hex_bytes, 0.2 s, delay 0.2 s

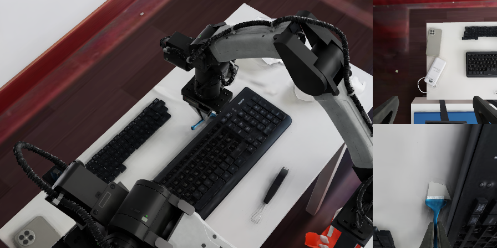R 45 1176 785, -1 100 -6, 82 -2 -57, 5. L -143 849 350, -37 88 30, 65 2 76, 94. Camera 1204, 0 84 54, 100 0 0

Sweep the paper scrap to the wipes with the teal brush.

8D78117F480482181BFFF800800800800800800000
